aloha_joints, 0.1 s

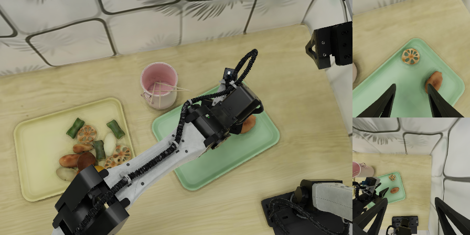R joints -14 78 99 -83 -5 -12, 282 -371 305, 48 -2 -88, -1 -100 2, 94. L joints -65 135 113 -38 -13 -34, 276 -188 65, 41 -36 -84, -50 -86 13, 61. Camera 57 -3 797, 30 -8 -95, -25 -97 0
[-1.139, 2.354, 1.975, -0.656, -0.226, -0.591, 0.64, -0.239, 1.361, 1.726, -1.445, -0.095, -0.203, 1.00]

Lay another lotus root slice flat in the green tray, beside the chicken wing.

[-1.138, 2.159, 1.691, -0.553, -0.088, -0.449, 0.63, -0.239, 1.361, 1.726, -1.445, -0.095, -0.203, 1.00]
